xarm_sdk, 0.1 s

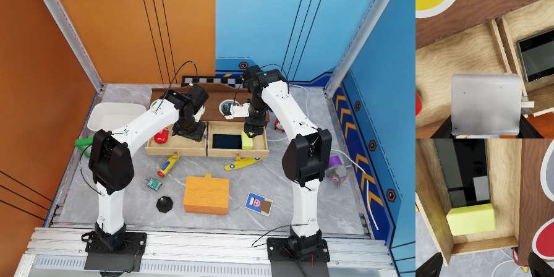R 402 -156 163, 8 4 -100, 99 -11 8, 92. L 364 63 136, 19 -8 -98, -35 -94 1, 60. Camera -134 -26 905, 54 4 -84, 4 -100 -2
right.set_servo_cartesian([402.3, -156.2, 163.2, 175.5, -2.7, 84.0])
right.set_gripper_position(828)
left.set_servo_cartesian([364.5, 63.5, 135.6, 179.5, -11.9, -20.5])
left.set_gripper_position(543)

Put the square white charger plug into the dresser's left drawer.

right.set_servo_cartesian([393.2, -153.0, 133.5, 180.3, 0.7, 90.5])
right.set_gripper_position(826)
left.set_servo_cartesian([375.9, 86.9, 145.6, 178.8, -18.1, -4.5])
left.set_gripper_position(169)
